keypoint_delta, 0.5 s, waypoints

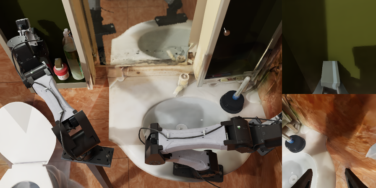R 419 800 309, 62 67 40, 54 0 -84, 58. L -404 706 653, -24 23 94, 97 3 24, 16. Camera 1051, 0 87 50, 100 0 0

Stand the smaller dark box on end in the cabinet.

R501500500502500495496501502 L499501499527502507474501493
